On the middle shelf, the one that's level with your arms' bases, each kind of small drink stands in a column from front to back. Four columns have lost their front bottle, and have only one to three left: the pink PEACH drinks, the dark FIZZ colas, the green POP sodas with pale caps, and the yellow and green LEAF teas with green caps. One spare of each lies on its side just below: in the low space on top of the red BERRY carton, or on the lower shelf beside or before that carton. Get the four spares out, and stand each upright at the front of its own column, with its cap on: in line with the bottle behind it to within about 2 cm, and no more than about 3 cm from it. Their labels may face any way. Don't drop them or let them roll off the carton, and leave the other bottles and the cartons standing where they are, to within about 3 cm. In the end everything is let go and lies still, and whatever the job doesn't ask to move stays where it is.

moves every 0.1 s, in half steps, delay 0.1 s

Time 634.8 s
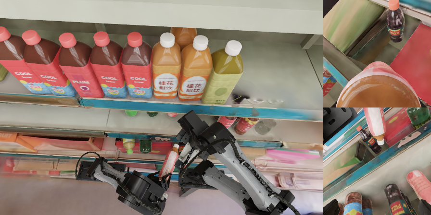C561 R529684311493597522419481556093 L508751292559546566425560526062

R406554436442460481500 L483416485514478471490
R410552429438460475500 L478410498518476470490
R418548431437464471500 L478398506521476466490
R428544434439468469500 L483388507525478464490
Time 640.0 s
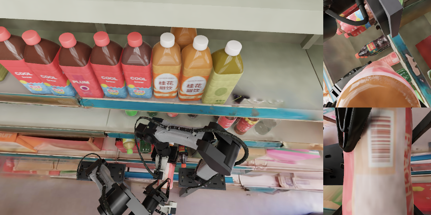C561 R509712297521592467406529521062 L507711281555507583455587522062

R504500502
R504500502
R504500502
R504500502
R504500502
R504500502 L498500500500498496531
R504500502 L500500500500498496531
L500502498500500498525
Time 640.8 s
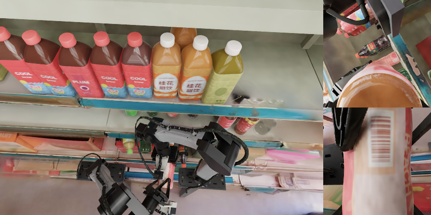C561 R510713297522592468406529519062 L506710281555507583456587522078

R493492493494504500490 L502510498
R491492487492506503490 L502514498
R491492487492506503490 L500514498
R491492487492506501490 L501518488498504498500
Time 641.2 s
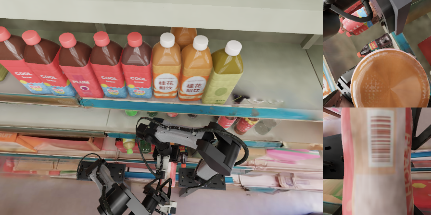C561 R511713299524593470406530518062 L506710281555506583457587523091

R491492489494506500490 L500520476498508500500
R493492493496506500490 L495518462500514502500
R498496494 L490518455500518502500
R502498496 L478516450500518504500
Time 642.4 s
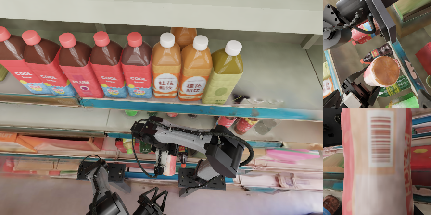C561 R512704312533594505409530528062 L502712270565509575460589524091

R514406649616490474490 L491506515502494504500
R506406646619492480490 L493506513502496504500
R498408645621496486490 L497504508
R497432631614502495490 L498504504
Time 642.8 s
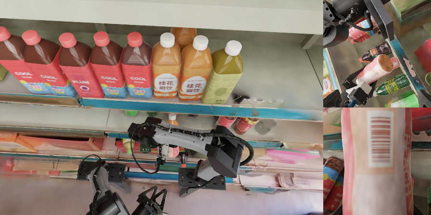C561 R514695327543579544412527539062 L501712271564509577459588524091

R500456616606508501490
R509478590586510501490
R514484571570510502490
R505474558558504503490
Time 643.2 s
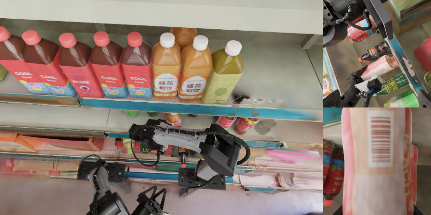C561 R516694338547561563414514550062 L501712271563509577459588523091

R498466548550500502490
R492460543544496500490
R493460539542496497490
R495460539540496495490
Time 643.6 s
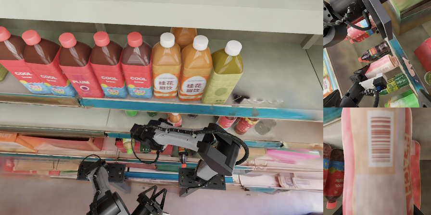C561 R517695340547558566416508553062 L501712271563509577458588524091

R497460536538494495490
R497460534536494493490
R498462530532496493490
R498460526528496494490
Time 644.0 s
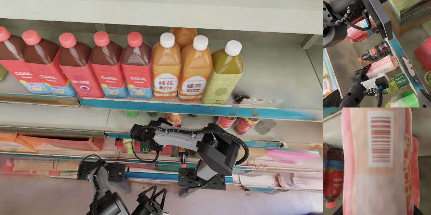C561 R516695341547556569416505553062 L501712271563509577458588524091

R500464522523496492490
R501470518519498492490
R503474514515498493490
R503480510512498495490
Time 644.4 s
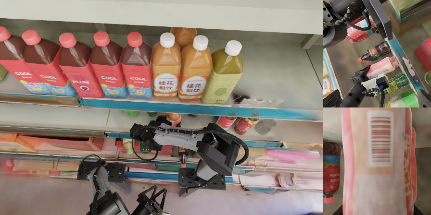C561 R516692343547549574415502553062 L501712271563509577458588524091

R502486506508498495490
R500492502
hold
hold
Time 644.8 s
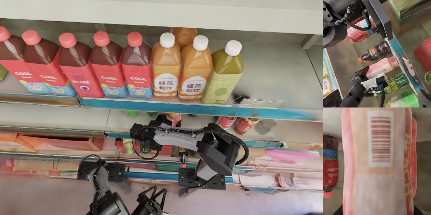C561 R516690344547545576415502552062 L501712271563509577458588524091

hold
hold
R493510511500498504490
R486518525503498508490
R491526533503498508490
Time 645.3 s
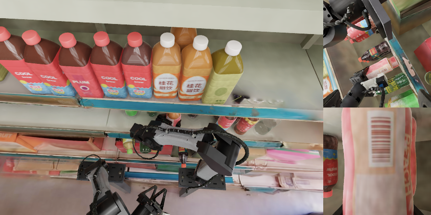C561 R516691345547545576414501552062 L501712271563509577458588524091

R495530539500498506490
R499528534498500502490
R496526530
R492526521
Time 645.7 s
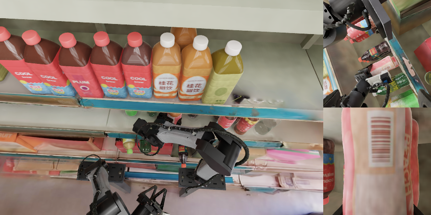C561 R518694349547545576415501553062 L501712271563509577458588524091

R489534513
R491536507
R491534507498500502490
R491526507
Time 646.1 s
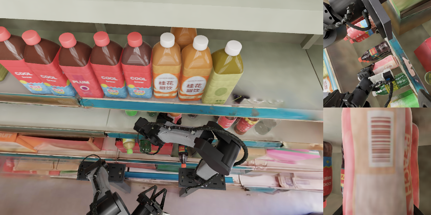C561 R518697350547545576415501552062 L501712271563509577458588524091

R491518507
R492514505
R492514505
R494514504
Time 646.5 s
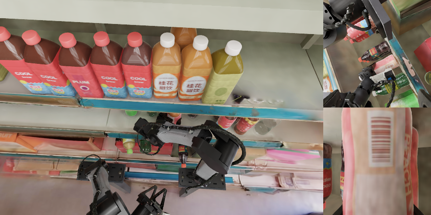C561 R517698351547545576415502552062 L501712271563509577458588524091

R494514504
R494512502
R496510502
R498506500
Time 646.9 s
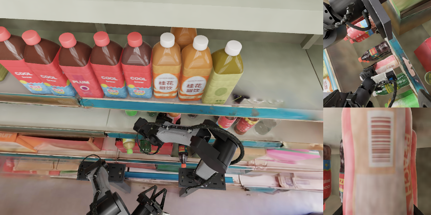C561 R517699351547545576415501552062 L501712271563509577458588524091

R498504500
R500504498
R500504498
R500504498496498500530
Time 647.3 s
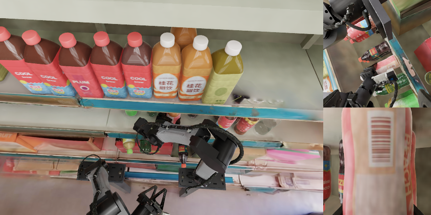C561 R517699351547545576415500552062 L501712271563509577458588524091

R498504498496498500530
R498502498496500500526
R498508496494500502500
R498508496494500502500
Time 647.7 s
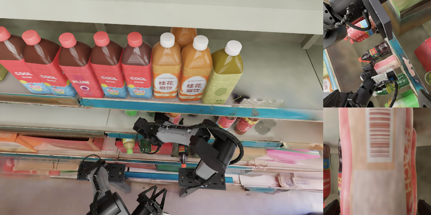C561 R517699352547543577415500552091 L501712271563509577458588524091

R498508496494498502500
R498508496494498502500
R502504478490502499500 L492518523505494514500
R507498459487506493500 L484536544510488527500
R490486447492504497500 L479546566511482541500
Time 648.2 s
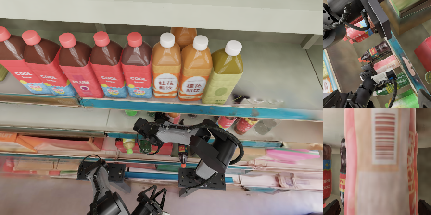C561 R517699351548545575415502553091 L501713273562509578456586525091

R471480438496498502500 L478550572510478547500
R478474432499488514500 L480546568502478550500
R492466430500482522500 L483540558494480549500
R523458440498476530500 L486538549488484549500
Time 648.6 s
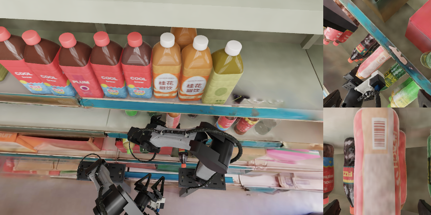C561 R512694342542547578412498548091 L496720286550515585433570526091

R544460448496472530500 L486542547484486549500
R553470456496468528500 L488546547482488552500
R541474462498464526500 L488548545480490554500
R531476467502462526500 L490550543476494552500
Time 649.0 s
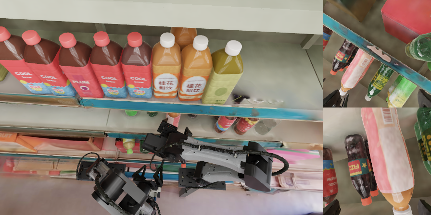C561 R520685334520552583410477536091 L492725298534529589416551516091

R526474470504462528500 L492550543474496552500
R516480475506468522500 L493550543472498552500
R508484481507474515500 L497550542470502553500
R495500490502482502500 L497550542468504555500
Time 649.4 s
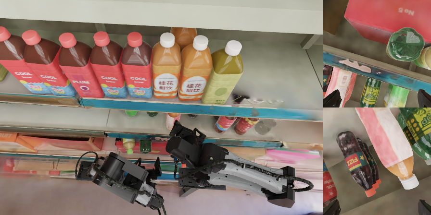C561 R527677329497548588412457521091 L487732308516544588404526504091

R492508495500488498500 L498550544466508555500
R488510499498492496500 L498548548466506555500
R488510499498494498500 L494546553464506555500
R488510499 L502540544470506545500
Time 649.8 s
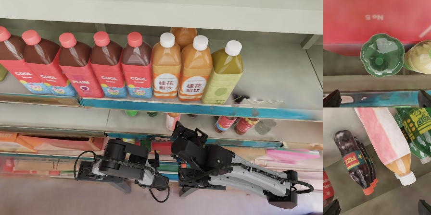C561 R528677328493547588411457516091 L482739319495558582400497497091

R488510499 L507536534473506536500
R490508501 L519526512482510522500
R490504501 L524514500487510509500
R492500501 L524508494490508501500
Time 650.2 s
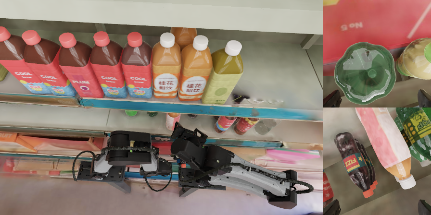C561 R527678328492548587411458515091 L479743326482563575403477496091

R494498500 L522506494492506499500
L522504494494504497500
L522504494494504495500
L520502496496502494500
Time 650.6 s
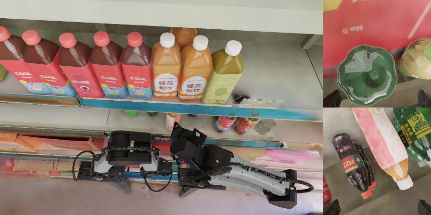C561 R526678328491548587411457514091 L480744325482565574403475499091

L514502497
L510500499
L506498500
hold
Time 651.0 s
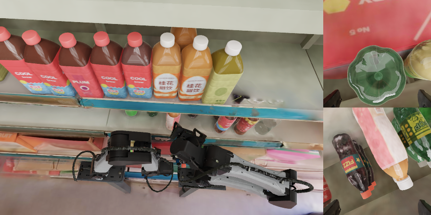C561 R526678328491548587411457514091 L482744325484566573403476500091

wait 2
L511510515501504494500
L521522532503506490500
L508534546503504494500
L486540553504502502500
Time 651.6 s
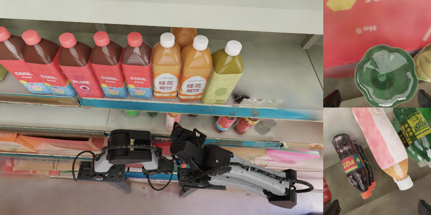C561 R526678328491548587411457515091 L484746327487567573402480501091

L476536544505502508500
L477526534505502510500
L488514521504504506500
L491506511504504506500
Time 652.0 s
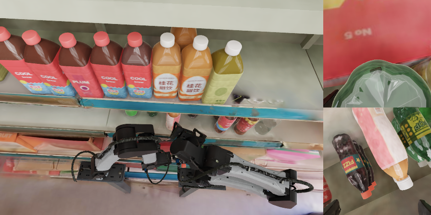C561 R526678328491548587411457515091 L481751333485567572402479500091

L489504507504502504460
L486502505504500506460
L486504503504500504460
L492504503502500502460
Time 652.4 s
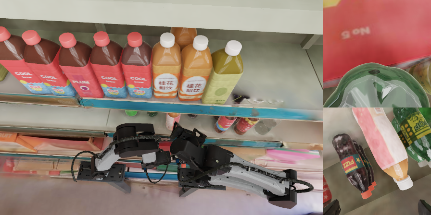C561 R526678328491548587411457515091 L481751334485567573403477501064

L492504503502500502460
L492502503502500502460
L494478504510500503490
L495452508516500505490
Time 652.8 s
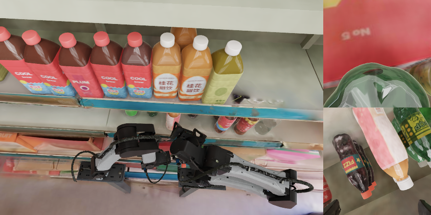C561 R526678328491548587411457515091 L481751334486566573403478501063

L501452490512510503490
L508454471508518503490
R489518483478494506500 L520462452504530502490
R477536464457488510500 L531470443502536500490
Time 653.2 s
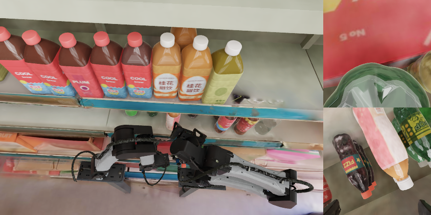C561 R526678328491549587411457515091 L480750330488567574403475507063

R466550449437490517500 L535474437500538500490
R459556439428494522500 L535474435500540500490
R458562431422500523500 L537472433500542498490
R458564423420502523500 L532470431502542498490
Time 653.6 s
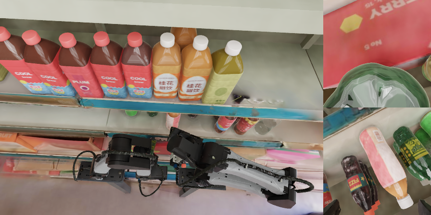C561 R521684323486568572412458523091 L484749319503570571408474530063

R455560417418506525500 L528460429510546501490
R453554414418508525500 L526450428518548503490
R451546416422510523500 L528416427536550499490
R451538420426510522500 L531386433555550491490
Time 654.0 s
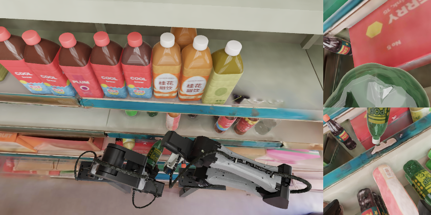C561 R517692315483587547416462539091 L487748306518572567418473551063

R461528435439510519500 L539352461575536480490
R470518450453508516500 L545328488585524465490
R477506466469504513500 L541330513581510457490
R482500475481502512500 L532338525575504456490
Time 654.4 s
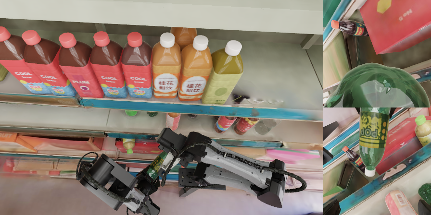C561 R512699307480596520420472554091 L493735293538555575430464562063

R487494483487502511500 L522370524561504463490
R489494487491500509500 L521394514548508468490
R489494489491500509500 L519416508536510477490
R491494489493500509500 L518430503529512484490
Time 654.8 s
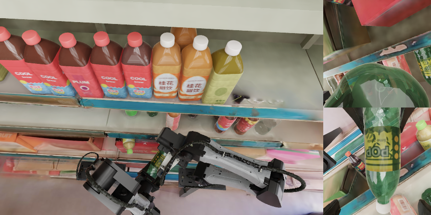C561 R511699306479596517421474555091 L495724296540533585422463551063

R491494491495500506500 L518440499525514488490
R494496495496500504500 L516444499523514492490
R496498496 L516448497524514494490
L516448497524514494490
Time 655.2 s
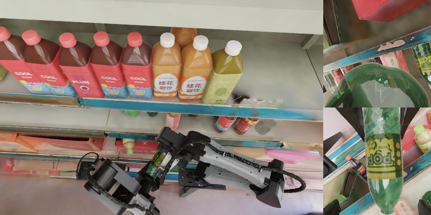C561 R510699305477596514422473556091 L495722297541530586421465550063

L516452497522514496490
L514458499520512496490
L510468501516508499490
L508474499510506499490
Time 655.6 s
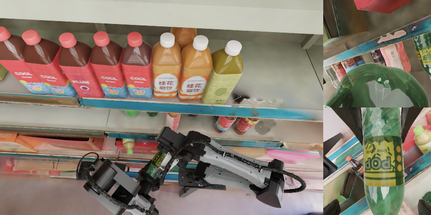C561 R510699304477596513422473557091 L496718297544524586422463550063

L506484500506504498490
L502492500
hold
hold
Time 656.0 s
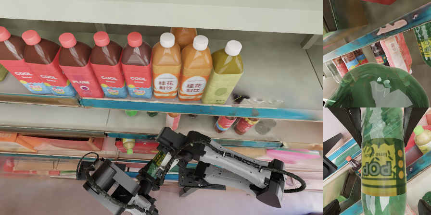C561 R510699304477596513422473557091 L498716297547520586423461551063

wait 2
L498504500
L498504500
R487514513502498502500 L498504500
R472528526504496506500 L498504500
R474548526504496504500 L498504500
R483566517 L498504500
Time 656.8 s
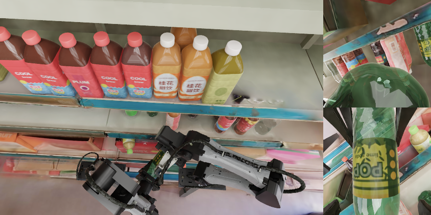C561 R508700307474595515423470557091 L498715296547520586423461551063

R493558507498496498500 L498504500
R496544504498496498500 L498504500
R496524502 L498504502
R498516498 L498504502
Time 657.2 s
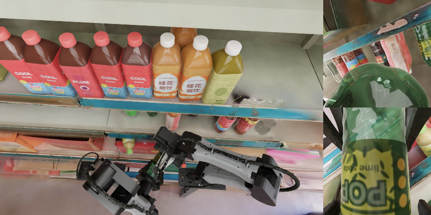C561 R507708309477596515422472557091 L498715296547520586423462551063

R501514494498496498460 L498504502
R505514494498496496460 L498502502
R505514494498496496460
R500508498500496500460
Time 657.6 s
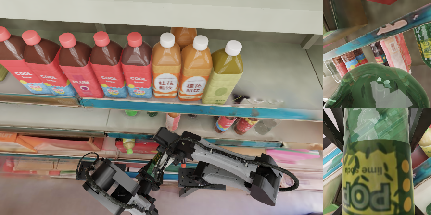C561 R507709308477596514422473557064 L497716297547520586423462551063

R500508498500496500460
R500508496498496500460
R500506496
R502504498
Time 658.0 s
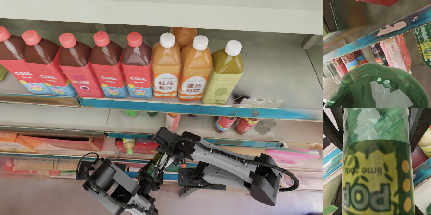C561 R507709309477596514422473557063 L497716297546521586423462551063

hold
hold
R502502496 L502496498
R502500496 L502496498
L502496500
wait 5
L502496500500500500529
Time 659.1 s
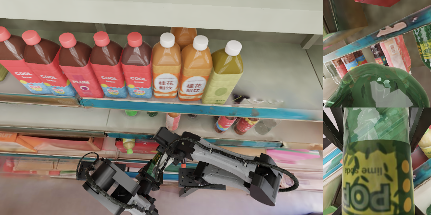C561 R506710309476596514422473557063 L497716297546521586423462551063

L502496500500500500529
L500498500500500500525
R492492505502506506490 L490520501495494506500
R485486509505508510490 L486528503491492509500
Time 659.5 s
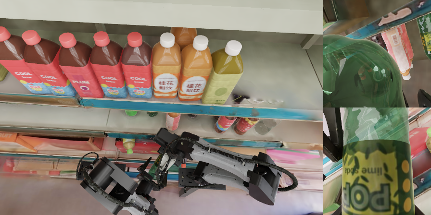C561 R509712307481598511419478554063 L499712296550515585423463552091

R485486509505508510490 L486530505491492509500
R485486511505508510490 L486530505491492509500
R487488511505506508490 L474520498493488513500
R491490509502504506490 L463506493497486516500
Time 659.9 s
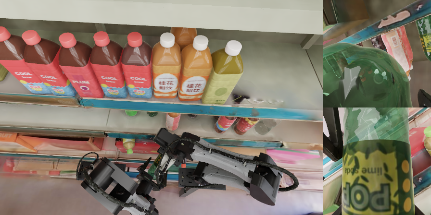C561 R508711307479597512420476555063 L498713296549517586423462551091

R493492507 L459488469497484508500
R495494506 L458474453494484499500
R494494504 L456486449486474481500
R494494504 L453500460481464467500
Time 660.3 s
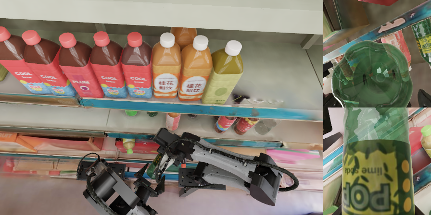C561 R507711308478597512421475556063 L495714289546522586423462551091

R501470536519500484490 L458536479476448454500
R508446568537498465490 L465562495473440444500
R502428592552494450490 L479588494467436437500
R500426596557490439490 L489604489462436431500
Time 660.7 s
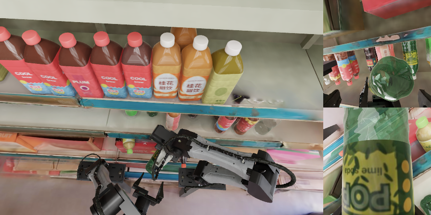C561 R505705313484596521420474554063 L492721283533524591409484537091

R502428594560488431490 L500618478454438430500
R504426594562490427490 L507630469450440428500
R498426596568492428490 L515640463448442430500
R490424601574494430490 L518650456446440430500
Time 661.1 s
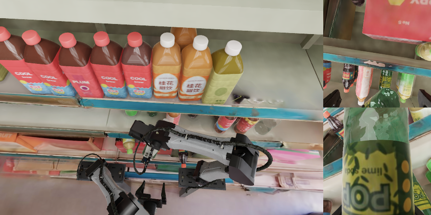C561 R497693326504589545411483543063 L494738279516535592402520510091

R484444600573498434490 L520648456449442436500
R480462598571500436490 L521644458451446440500
R492482579558502445490 L515614467462456453500
R501490562548504454490 L512590473471464462500
